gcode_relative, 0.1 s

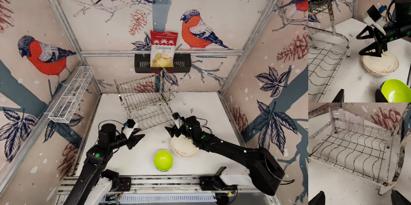R 311 -47 171, 67 60 -44, 68 -73 3, 84. L 202 136 266, 51 -79 -35, -82 -57 10, 38. Camera -111 62 898, 64 0 -77, -1 -100 -1

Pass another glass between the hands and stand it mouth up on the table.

T1 G91 G1 X8.7 Y11.4 Z-2.6 A2.1 B-2.6 C-0.1 S84.1
T2 G91 G1 X0.0 Y0.0 Z0.0 A0.0 B0.0 C0.0 S37.9
